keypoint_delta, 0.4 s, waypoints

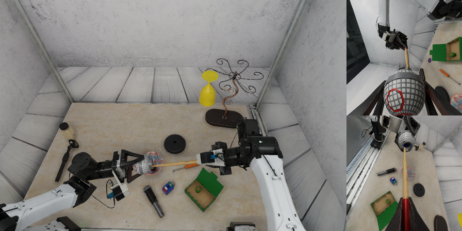R 93 615 331, -80 57 17, -9 -40 91, 12. L -112 629 328, 99 -8 11, 10 99 -13, 64. Camera 895, 0 75 66, 100 1 0

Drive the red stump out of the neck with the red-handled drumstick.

R500501500502497512504507490 L481506495499491497502512497
